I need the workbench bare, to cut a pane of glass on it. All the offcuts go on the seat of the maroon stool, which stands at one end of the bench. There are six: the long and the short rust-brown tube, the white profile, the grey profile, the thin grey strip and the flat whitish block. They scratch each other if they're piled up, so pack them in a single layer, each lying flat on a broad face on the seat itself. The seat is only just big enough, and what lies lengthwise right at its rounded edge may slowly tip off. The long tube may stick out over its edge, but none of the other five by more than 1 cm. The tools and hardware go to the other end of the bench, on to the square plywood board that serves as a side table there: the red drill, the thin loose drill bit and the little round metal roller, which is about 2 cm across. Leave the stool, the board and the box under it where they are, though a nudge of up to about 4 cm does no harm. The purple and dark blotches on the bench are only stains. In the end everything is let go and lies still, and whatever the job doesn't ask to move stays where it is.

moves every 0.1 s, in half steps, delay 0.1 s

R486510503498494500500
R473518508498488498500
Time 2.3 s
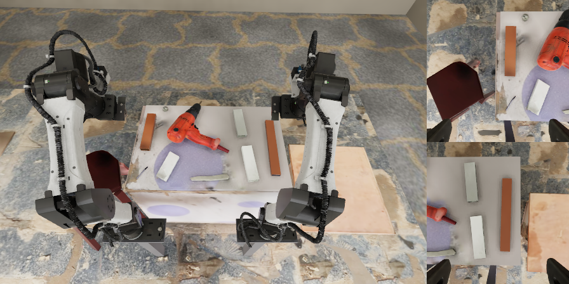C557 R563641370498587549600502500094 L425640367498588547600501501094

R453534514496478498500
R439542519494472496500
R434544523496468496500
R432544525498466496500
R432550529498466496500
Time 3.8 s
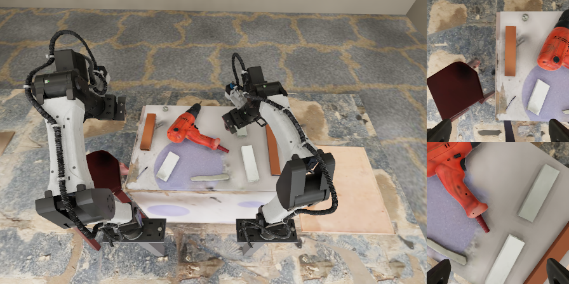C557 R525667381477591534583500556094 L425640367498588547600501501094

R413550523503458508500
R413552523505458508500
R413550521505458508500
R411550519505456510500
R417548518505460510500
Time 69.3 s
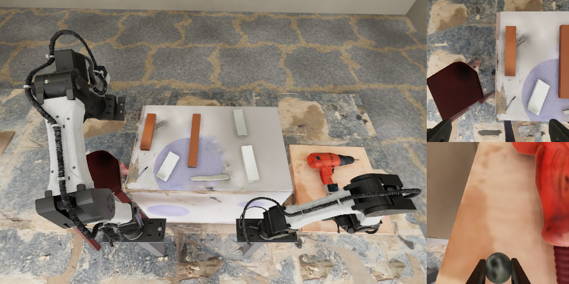C557 R623745335491571569599501513025 L425640367498588547600501501094

hold
hold
hold
hold
R496502498
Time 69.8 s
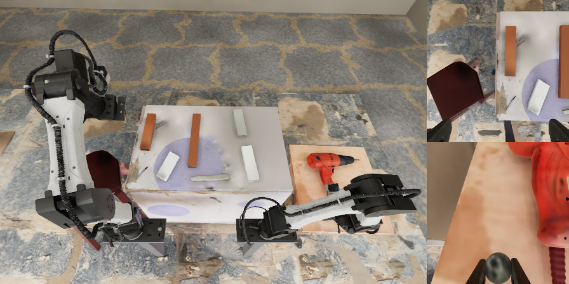C557 R624745335492571570599499513025 L425640367498588547600501501094

R496502498
R496502498
R496502498
R496502498
R492512495
R487522491
R485534491
R487536491
R496526494
R500522498
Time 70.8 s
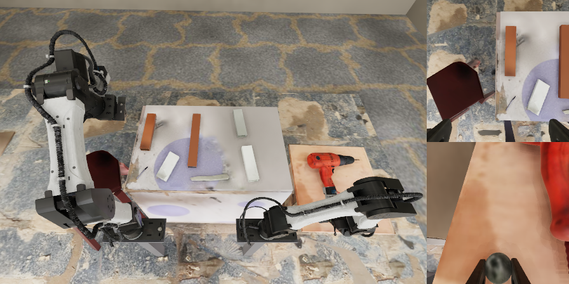C557 R621750334491571570599502511025 L425640367498588547600501501094

R504520500500496496490
R504520500
R506520500500496496490
R516516501499496492490
R520510502499496490490
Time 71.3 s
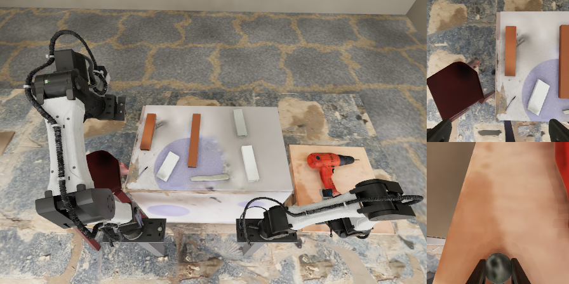C557 R619754333489571570599504511025 L425640367498588547600501501094

R520510502499496492490
R518510503499496492490
R516508503499496492490
R512508501498496494490
R512508499498496494490
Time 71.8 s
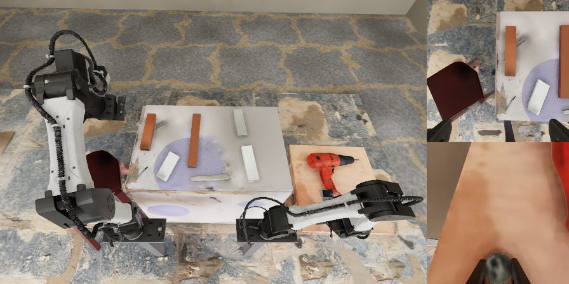C557 R621755334490570571599503511025 L425640367498588547600501501094

R512508499498496494490
R512508499496496494522
R510506497496496494522
R510506497496496494520
R506506496494498494500
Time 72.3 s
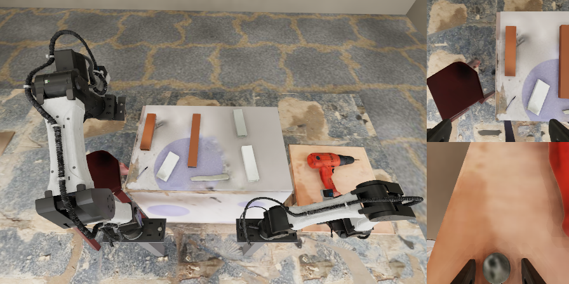C557 R621755334490569572599502512045 L425640367498588547600501501094

R504506496
R502506496
R502506494
R502504494
R502504496
R502504496
R500504496
R500504496
R500504496
R500504496
R500504496
R504492498498502498500 L484500505500492500500
R506482500500502496500 L469500510498482498500
R510464501500502494500 L445500520498470498500
R516448503501504492500 L428498530498458498500
